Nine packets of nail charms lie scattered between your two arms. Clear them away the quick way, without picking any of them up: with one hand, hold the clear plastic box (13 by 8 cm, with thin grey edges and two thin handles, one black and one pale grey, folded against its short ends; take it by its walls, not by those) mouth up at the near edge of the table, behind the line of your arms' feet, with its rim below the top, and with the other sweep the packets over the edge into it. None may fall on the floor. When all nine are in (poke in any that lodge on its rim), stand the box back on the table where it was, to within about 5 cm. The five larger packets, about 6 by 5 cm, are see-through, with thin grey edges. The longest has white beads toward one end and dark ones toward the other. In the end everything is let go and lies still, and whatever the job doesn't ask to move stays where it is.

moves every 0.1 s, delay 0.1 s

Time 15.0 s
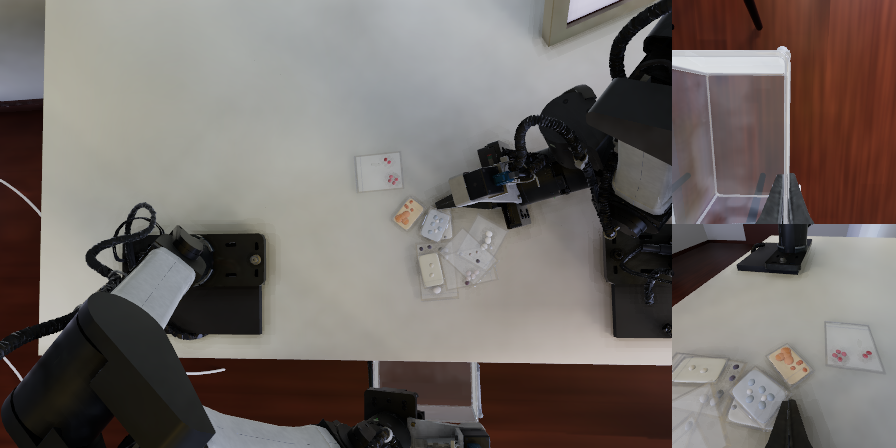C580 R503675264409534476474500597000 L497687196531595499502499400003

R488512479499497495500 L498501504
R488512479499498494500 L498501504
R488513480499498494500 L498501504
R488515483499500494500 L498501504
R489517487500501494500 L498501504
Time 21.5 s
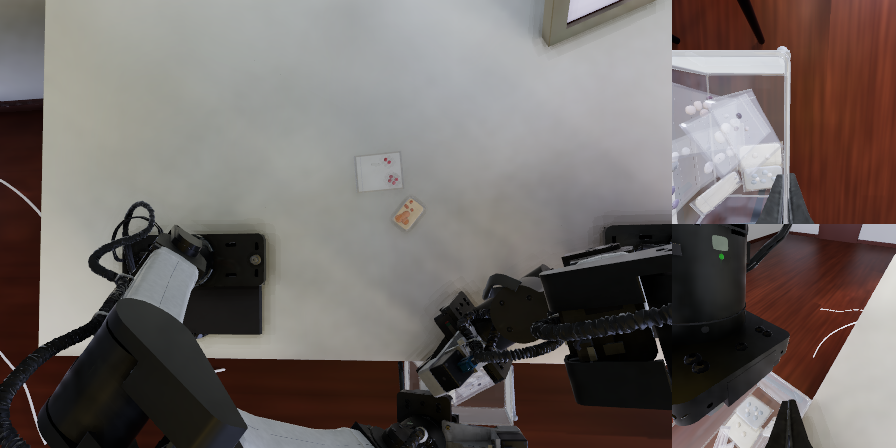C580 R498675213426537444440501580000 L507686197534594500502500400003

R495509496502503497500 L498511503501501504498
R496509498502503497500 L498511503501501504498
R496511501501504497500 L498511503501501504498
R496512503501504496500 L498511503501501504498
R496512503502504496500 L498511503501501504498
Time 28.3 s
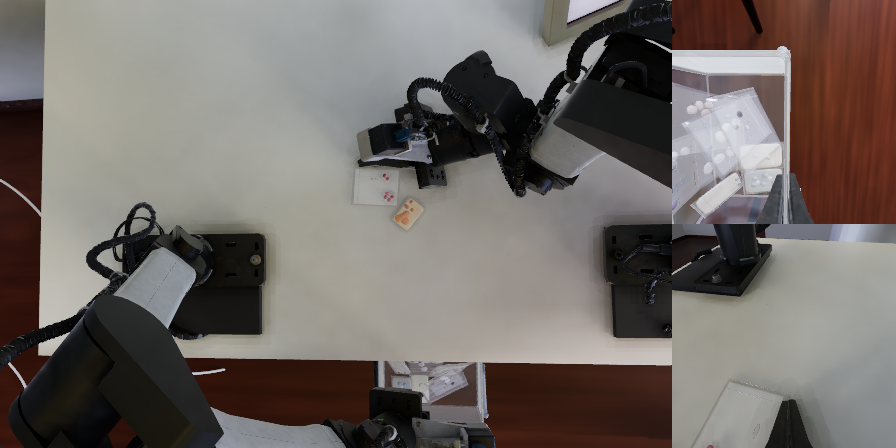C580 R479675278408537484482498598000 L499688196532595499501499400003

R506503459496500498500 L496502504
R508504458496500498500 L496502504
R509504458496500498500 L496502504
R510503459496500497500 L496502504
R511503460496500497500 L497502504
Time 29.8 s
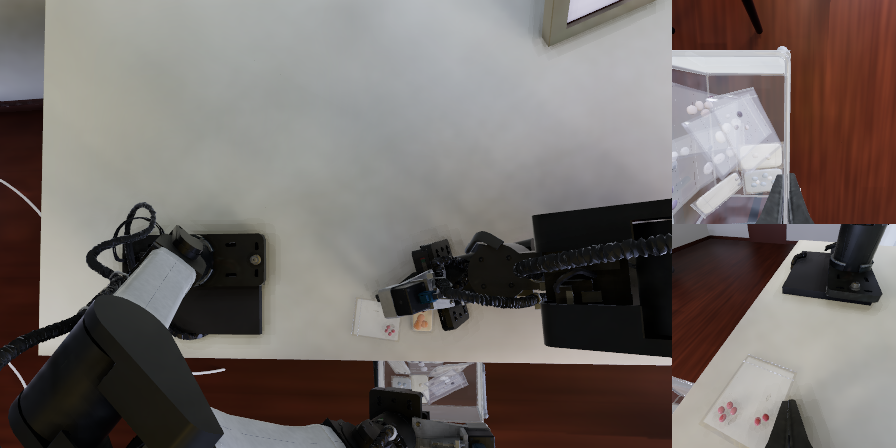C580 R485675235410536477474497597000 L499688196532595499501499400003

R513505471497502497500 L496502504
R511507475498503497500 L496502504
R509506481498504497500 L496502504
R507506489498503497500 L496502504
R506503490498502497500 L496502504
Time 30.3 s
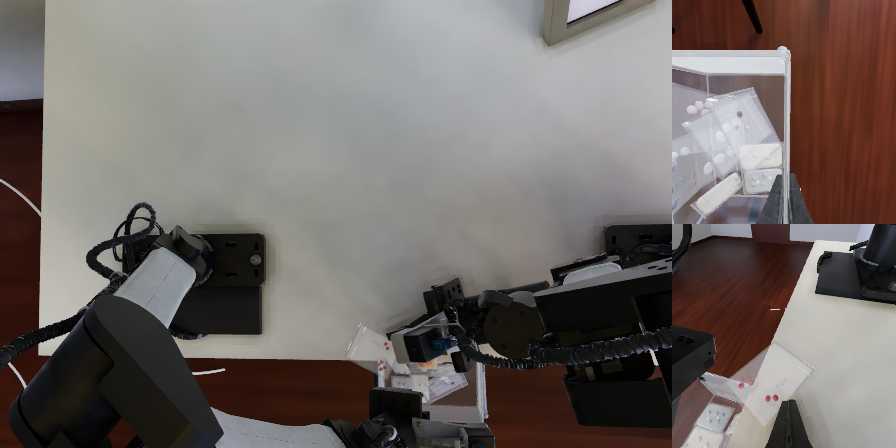C580 R488675224410536476474497596000 L499688196532595499501499400003

R505504490498502497500 L497502504
R505503487498501497500 L496502504
R505503486498500496500 L496502504
R505503487498500496500 L496502504
R505503487499500496500 L496502504
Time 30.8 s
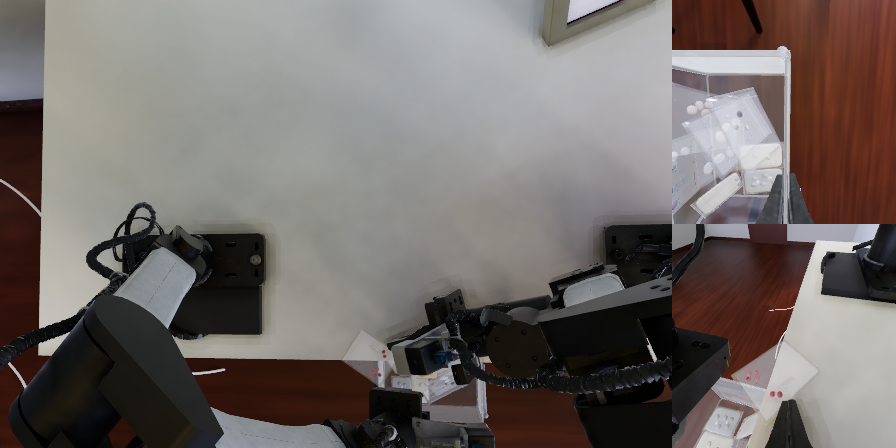C580 R488675221409536478476498597000 L499688196532595499501499400003

R506502487499500497500 L496502504
R506503490499500497500 L497502504
R506502494498500497500 L497502504
R506501495498499497500 L496502504
R506501495498499497500 L497502504
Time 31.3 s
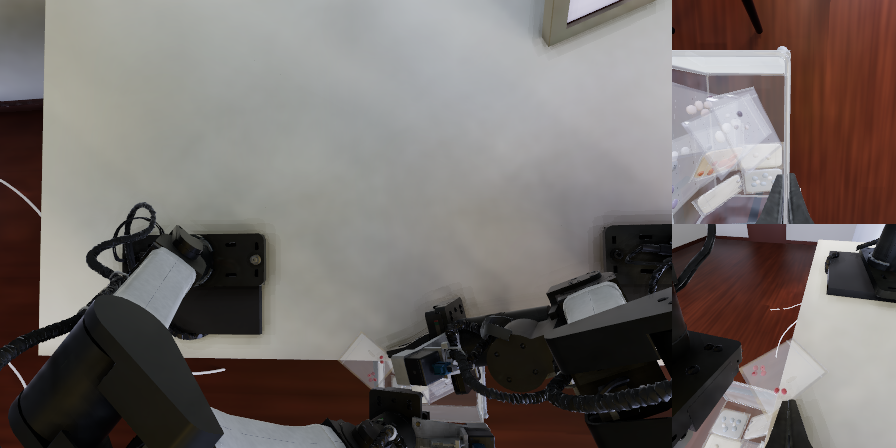C580 R488675219409536479476497597000 L499688196532595499501499400003

R500500500500500500500 L497502504
L497502504
L496502504
R501500498 L496502504
R501500498 L496502504
R501500498 L497502504
R501500498 L497502504
R501500498 L496502504
L497502504
L497502504
L496502504
L497502504
L492502499
L488502493
L478502494
L471501494
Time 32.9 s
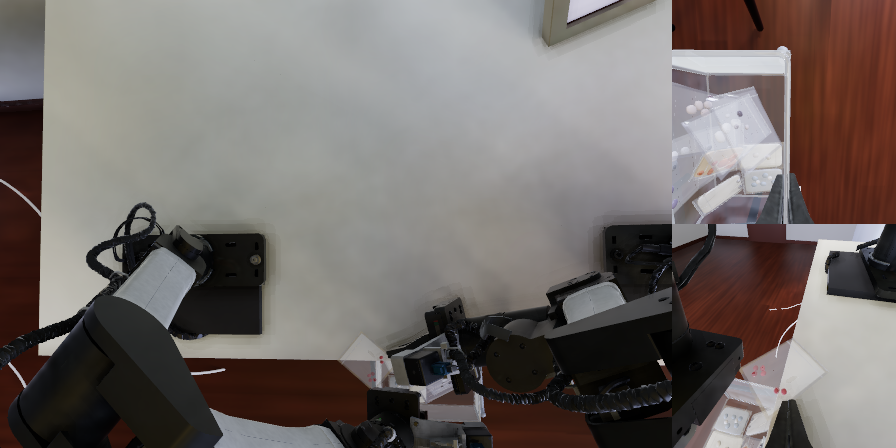C580 R488675219409536479476497597000 L497688197531595500502500400003

L469500496
L469497496
L472497495499499497498
L473497495498498497498
L477498496498498497498
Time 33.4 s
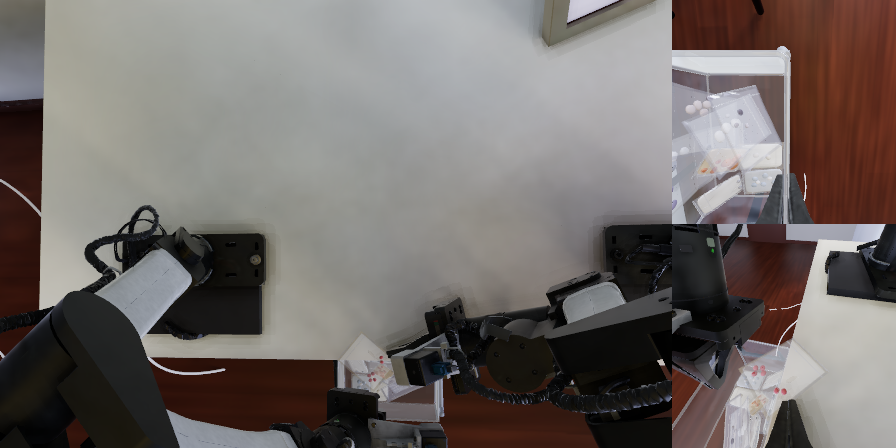C580 R488675219409536479476497597000 L483689196528596502499502400003

L481498498499498497498
L490498502499498497498
L496499506
L500500505
L499501505
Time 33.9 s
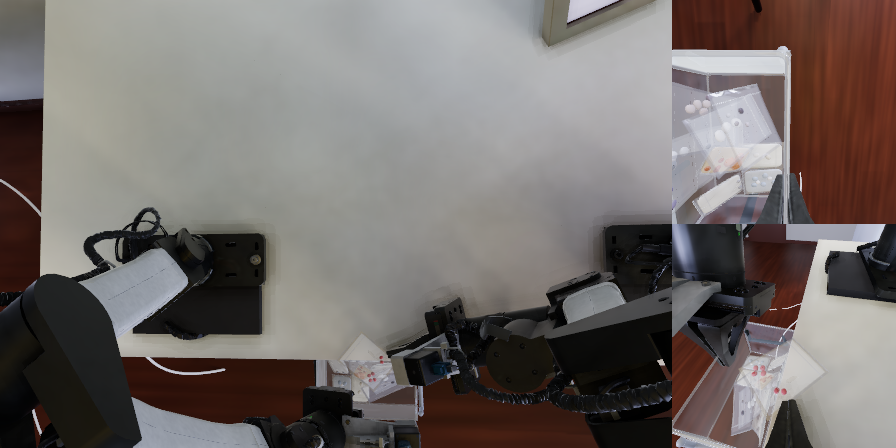C580 R488675219409536479476497597000 L478687196530595499501499400003

L499502505
L499502505
L499502505
L499502505
L499502505
L499502505
R497500496500497499500 L499502505
R495500493499495499500 L499502505
R493500491499494499500 L499502505
R493502489499493498500 L499502505
R493503490500493498500 L499502505
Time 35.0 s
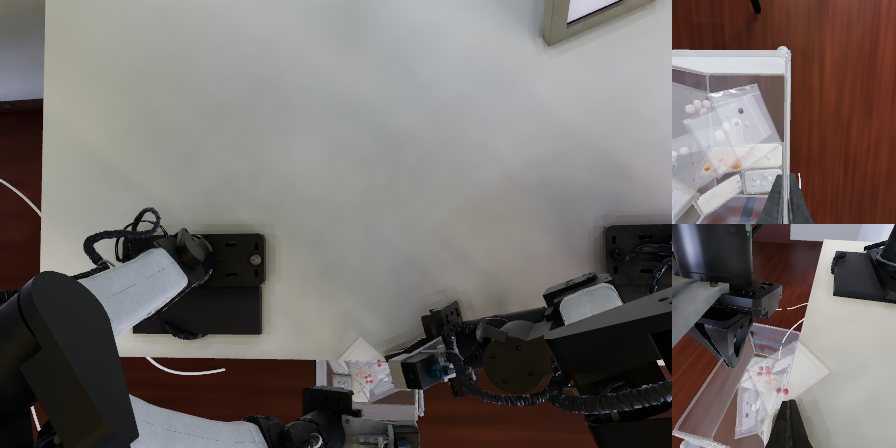C580 R487675217410536476473499596000 L478687196530595499501498400003

R493504492500493498500 L499502505
R493505492500493498500 L499502505
R495505495501494498500 L499502505
R497505497502496498500 L499502505
R499505499502497498500 L499502505
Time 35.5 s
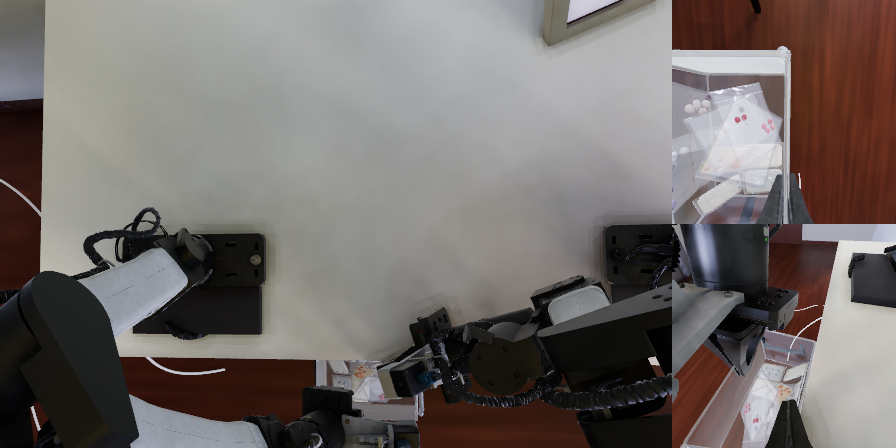C580 R485675213412536470468501595000 L478687196530595499501498400003

R499505500502498498500 L499502505
R499505500502498498500 L499502505
R500500500500500500500 L499502505
L499502505
L499502505
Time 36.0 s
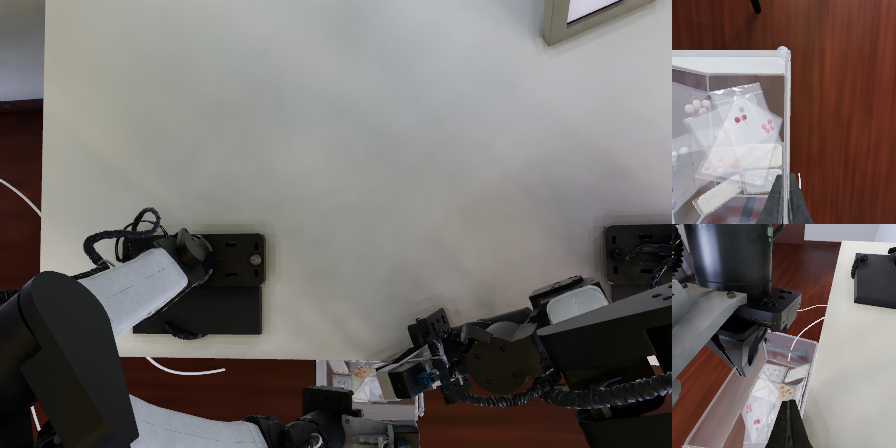C580 R485675213412536469467501594000 L478687196530595499501498400003

L499502505
L499502505
L499502505
L499502505
L499502505
L499502505
L499502505
L499502505
L499502505
R502488505500503497500 L499502496
R503476510500506494500 L499501487
R510460521499511489514 L498490480
R514445530498516487507 L500479475
R525450540498519483510 L502461475
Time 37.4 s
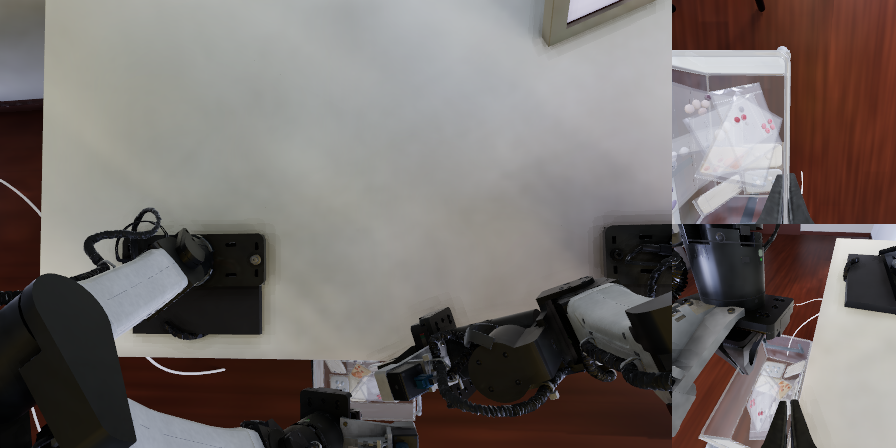C580 R486666215413540472471503596006 L476686196529596503502502400003

R534466549500521477505 L505447476497499498498
R541479552501521474513 L506435477495499497498
R547482553501521473509 L506427477493500496498
R553482553500521474513 L507429485493501496498
R556480552500521475509 L507433493494501497498
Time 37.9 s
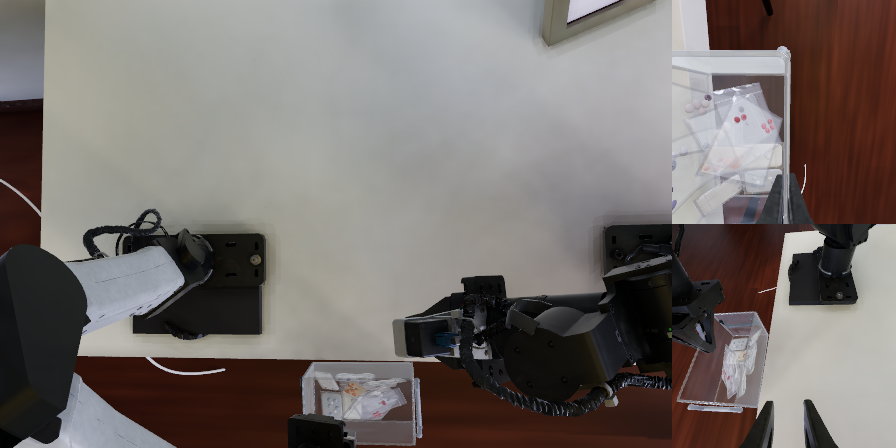C580 R497648231418557490494508599023 L477667194528596506503505400003

R559479551500520477513 L514451514495502498498
R561478550500520478509 L522465530495504498498
R563477548499519479513 L527480541495505498498
R564475545498518480509 L526490542495509499498
R563473541497516481513 L525495537494512500498
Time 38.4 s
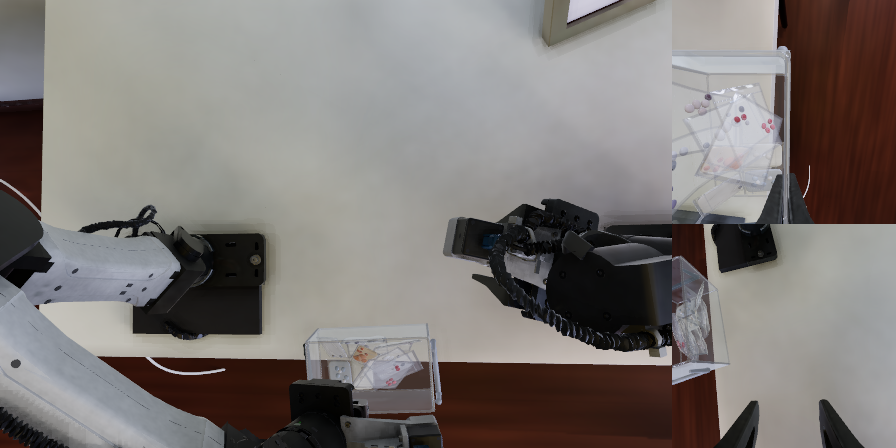C580 R515640253437577511524505597045 L483653212529595509507507401003

R563473537497514482509 L530495534492513499498
R554476527498508485509 L531493532491514496498
R546480517498504487505 L532492533490515494498
R529488504498498492500 L529491534490516493498
R517490497499495496500 L528489535490517491498
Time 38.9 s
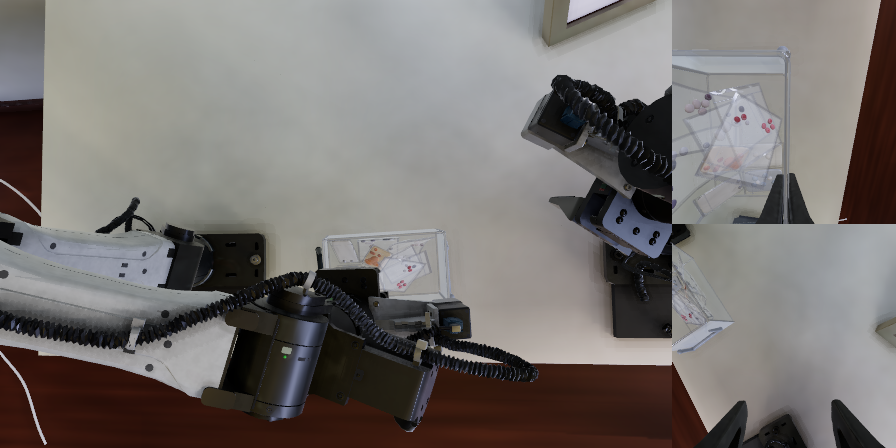C580 R534631270458588523548500588060 L486654239520598509506508401003

R507492493500494499500 L521489536491518489498
R503490495501495502500 L516489538492519489498
R501488497501497504500 L508488538493519488498
R500487498502497504500 L504488539493519488498
R500489498501498504500 L498489539494520488498
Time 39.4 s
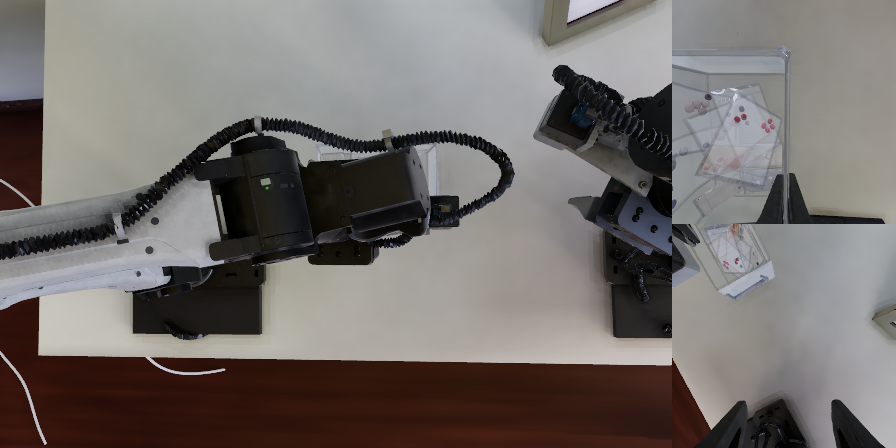C580 R537631269462590520545499590060 L482654264518598504501504400003

R500494499 L495489539495520488498
R501497499 L492489539496520487498
R501498500 L490489539497521487498
L488488539498521486498
L487488540498521485498
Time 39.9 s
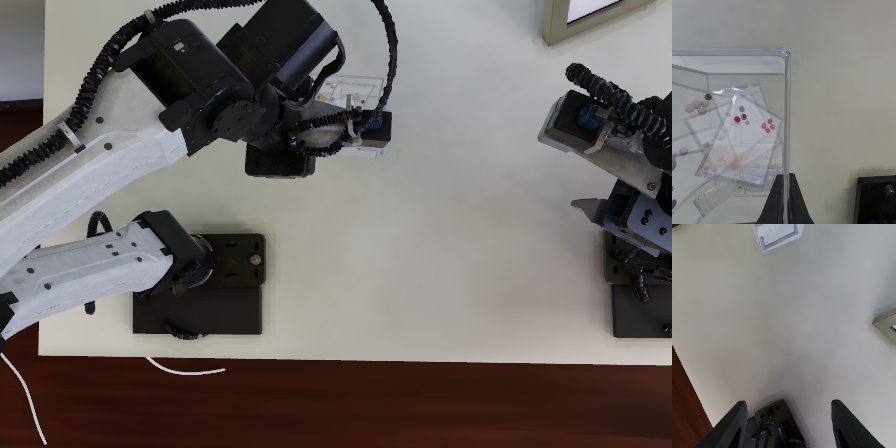C580 R537629269460589519543500590060 L465654283516599497493498400003

L484487541499521485498
L482486543501521484498
L479486542503520484498
L475487541503520485498
L475490540504519485498
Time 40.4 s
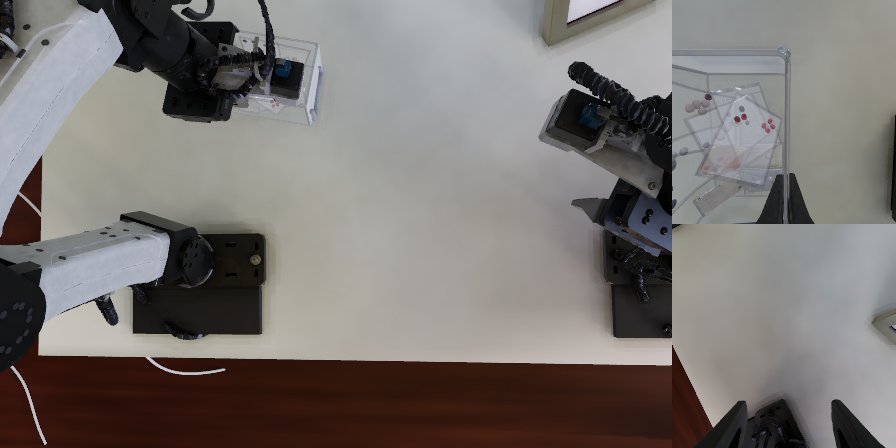C580 R537629269459589520543500590060 L444654296518598489483492402003

L476492540504518486498
L489504533505516486498
L501515527505513487498
L512521521506510489498
L517526521507507489498
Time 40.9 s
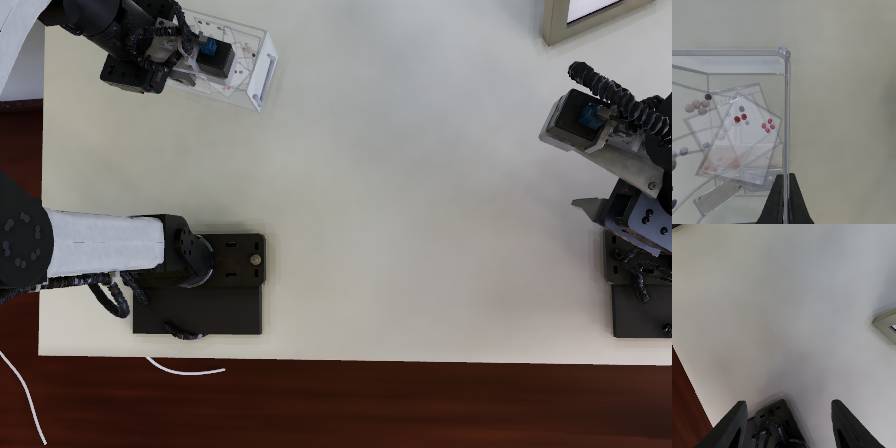C580 R537629269459589520543500590060 L429656303521596483470490405003

L519525521507504490498
L519522523508503490498
L519518525508502490498
L518518524508501491498
L516517522506500493498
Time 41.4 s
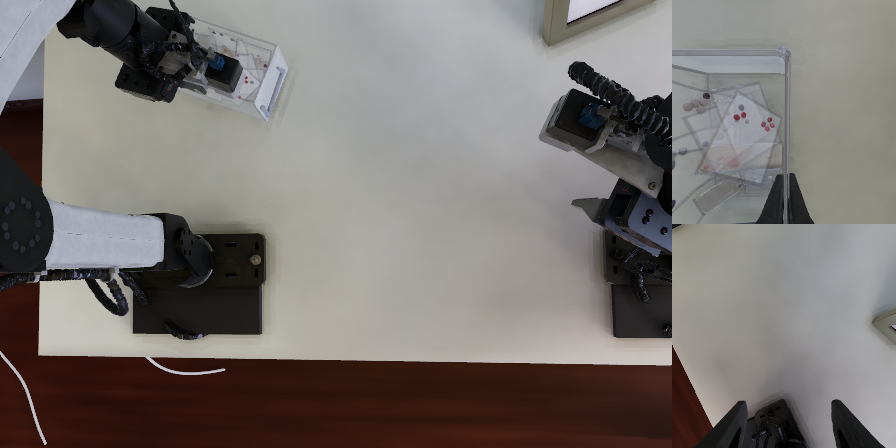C580 R537629269459589520543500590060 L430663303523596483465492407003

L514515521505500494498
L512513520505500495528
L511512519505500495528
L512511518505500495518
L513507519505500495500
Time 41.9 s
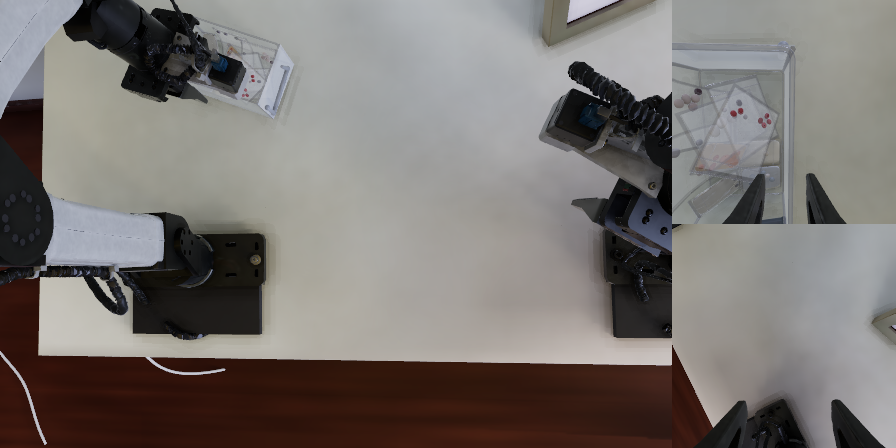C580 R537629269459589520543500590060 L431665303524596484465493407030

L512505517505499495500
L511501514504499495500
L509489510504499495500
L507478506502500496500
L504461506502500498510
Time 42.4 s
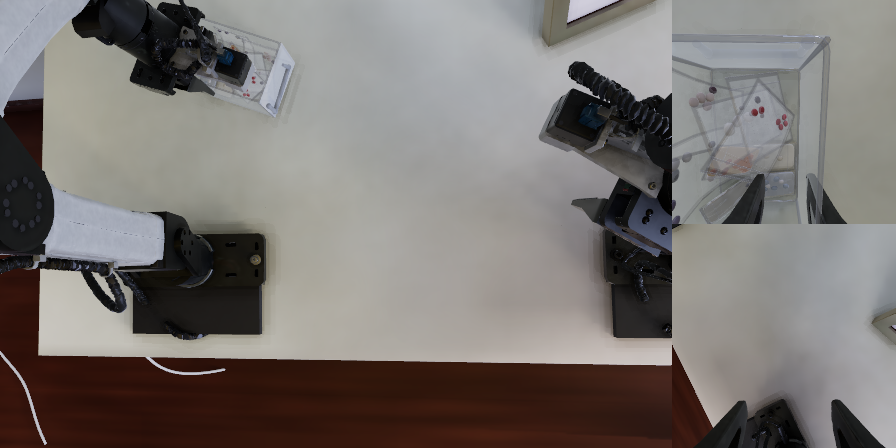C580 R537629269459589520543500590060 L432667307527595487465497406030

L502445504501500498510
L498435500500495499518
L494431494499490500514
L492440489498488501515
L491451486496487501508
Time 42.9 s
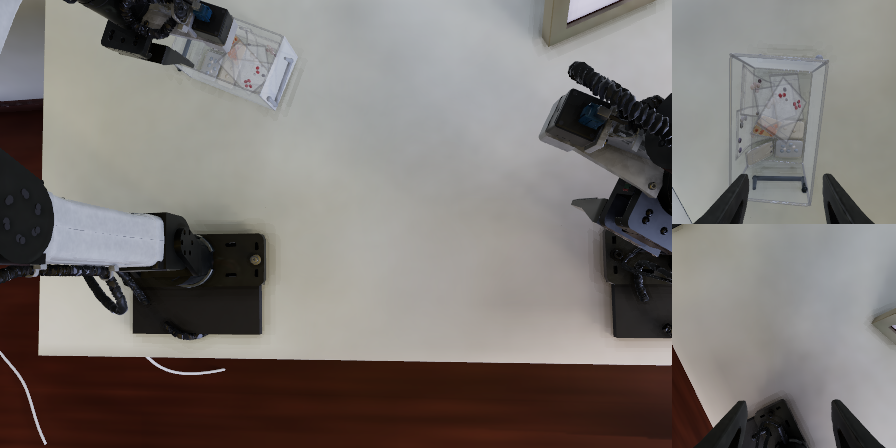C580 R537629269459589520543500590060 L432649313528596494469503405055

L493469484495491501500
L495480485495494501500
L497486486496496500500
L497487490498497501500
L497487492
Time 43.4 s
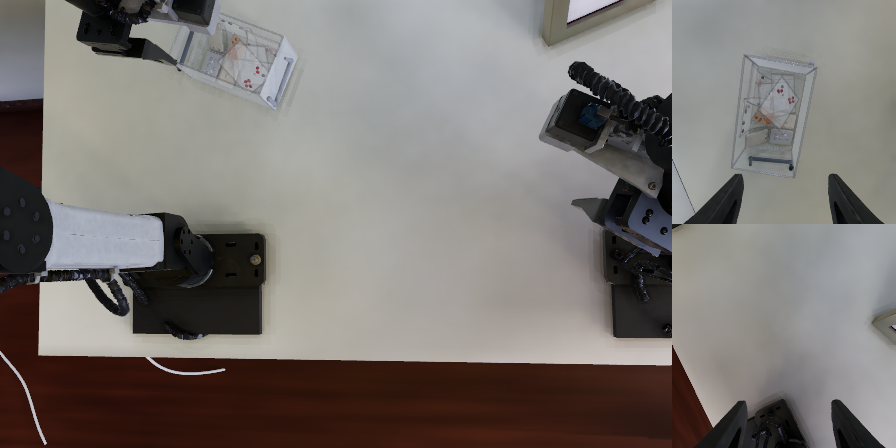C580 R537629269459589520543500590060 L431642312528596492477499403060

L497487493
L497489494
L497492495
L498497497
hold
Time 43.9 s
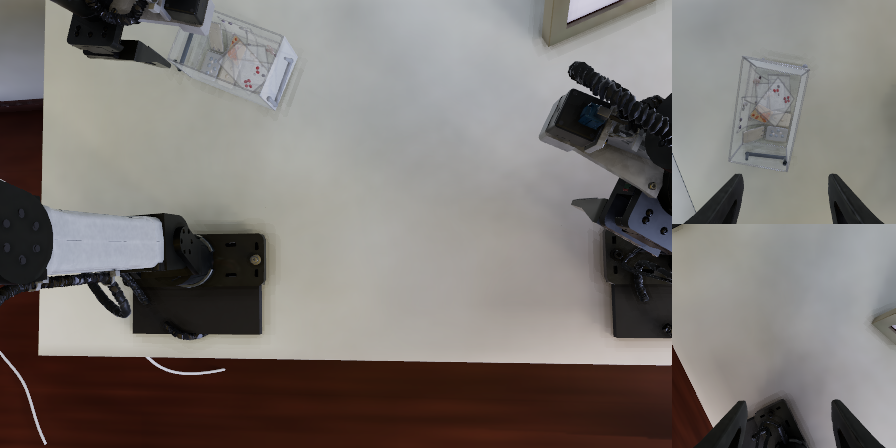C580 R537629269459589520543500590060 L431639310528596493479499402060

hold
L499501502
L499501501
L499501501
L499501501
L499501501
L499501501
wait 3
